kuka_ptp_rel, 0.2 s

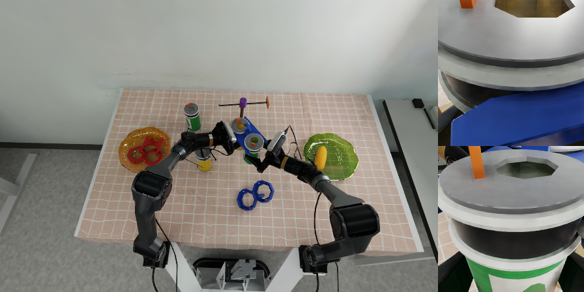R joints 13 93 -45 -69 -46 40, 364 -68 191, 53 78 -33, 84 -54 7, 67. L joints -17 113 -77 88 -47 -65, 431 -15 184, 34 -86 -38, -93 -37 1, 67. Camera -91 41 1034, 49 3 -87, 3 -100 -1

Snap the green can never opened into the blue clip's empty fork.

R: GRIP(25.7)
L: PTP_REL {A1 0.21, A2 0.11, A3 0.08, A4 -0.06, A5 0.05, A6 0.04}
L: GRIP(32.0)
